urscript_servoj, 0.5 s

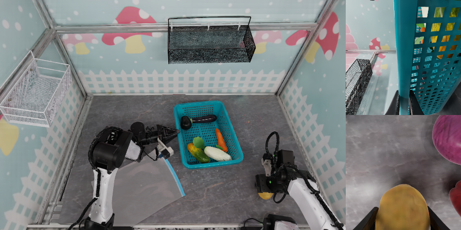R joints -9 57 30 -47 -2 -7, 182 -327 43, 25 -1 -97, -2 -100 0, 62. L joints -17 129 54 75 60 90, 405 33 102, 23 -97 0, -1 0 -100, 12. Camera -121 48 887, 63 0 -78, 0 -100 0
servoj([-0.1530, 0.9975, 0.5165, -0.8219, -0.0352, -0.1211]) # right
rq_move(84) # right
servoj([-0.2909, 2.2428, 0.9458, 1.3013, 1.0551, 1.5647]) # left
rq_move(221) # left

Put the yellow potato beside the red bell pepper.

servoj([-0.1459, 0.9848, 0.4711, -0.7219, -0.0320, -0.0786]) # right
rq_move(94) # right
rq_move(248) # left
